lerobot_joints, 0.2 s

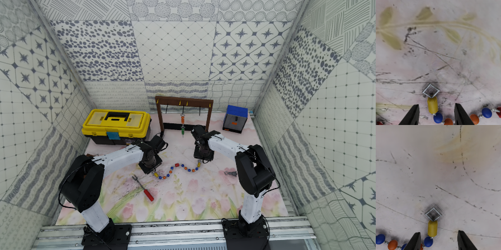R joints 27 107 74 -48 5 41, 341 -142 62, 18 1 -98, -24 -97 -5, 40. L joints -34 101 66 -47 -9 -73, 292 132 58, 17 3 -99, 62 -78 8, 39. Camera -97 -28 876, 64 -4 -77, -4 -100 2
{"right_j1.pos": 26.8, "right_j2.pos": 106.8, "right_j3.pos": 74.3, "right_j4.pos": -47.6, "right_j5.pos": 4.6, "right_j6.pos": 41.1, "right_grip.pos": 46, "left_j1.pos": -34.4, "left_j2.pos": 101.0, "left_j3.pos": 66.0, "left_j4.pos": -47.3, "left_j5.pos": -8.9, "left_j6.pos": -72.8, "left_grip.pos": 45}

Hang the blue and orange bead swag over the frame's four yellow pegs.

{"right_j1.pos": 27.7, "right_j2.pos": 109.4, "right_j3.pos": 78.1, "right_j4.pos": -54.4, "right_j5.pos": 1.9, "right_j6.pos": 43.7, "right_grip.pos": 41, "left_j1.pos": -35.2, "left_j2.pos": 103.1, "left_j3.pos": 69.0, "left_j4.pos": -53.5, "left_j5.pos": -5.6, "left_j6.pos": -76.2, "left_grip.pos": 41}
